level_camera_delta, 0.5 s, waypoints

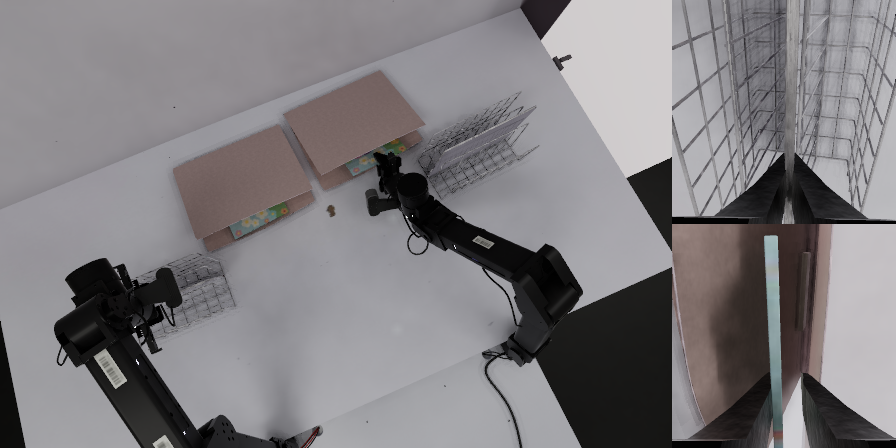R 101 855 363, -43 36 83, -16 -93 33, 17. L -378 758 7, -19 98 10, 39 17 -90, 6. Camera 922, 0 97 22, 100 0 0

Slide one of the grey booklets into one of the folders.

R492524513482499489497 L554401476525500511494
